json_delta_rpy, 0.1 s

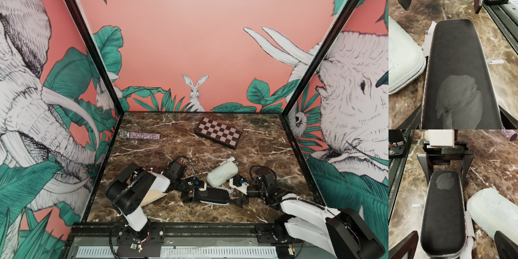R 167 -91 69, 19 85 -49, 98 -19 4, 93. L 169 41 16, -13 -82 -56, -99 17 -1, 76. Camera -129 87 894, 63 -2 -78, 0 -100 2

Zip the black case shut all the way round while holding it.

{"right": {"position": {"x": -2.6, "y": 3.3, "z": 2.0}, "rotation": {"roll": -3.4, "pitch": 6.2, "yaw": -3.5}, "grip": 0.88}, "left": {"position": {"x": 0.0, "y": 0.4, "z": -0.1}, "grip": 0.38}}
